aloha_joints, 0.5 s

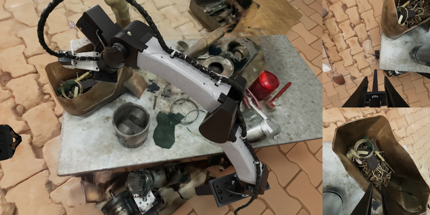R joints 43 139 143 -59 0 -42, 439 93 182, 43 39 -81, 90 -18 39, 19. L joints -4 63 67 -69 -1 -2, 244 299 215, 41 -2 -91, -4 -100 0, 35. Camera 53 46 623, 43 -24 -87, -27 -96 13
[-0.073, 1.107, 1.166, -1.201, -0.011, -0.035, 0.38, 0.747, 2.420, 2.499, -1.029, -0.002, -0.730, 0.20]

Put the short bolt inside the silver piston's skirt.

[-0.073, 1.107, 1.166, -1.201, -0.011, -0.035, 0.39, 0.668, 2.177, 2.241, -1.122, -0.022, -0.678, 0.27]
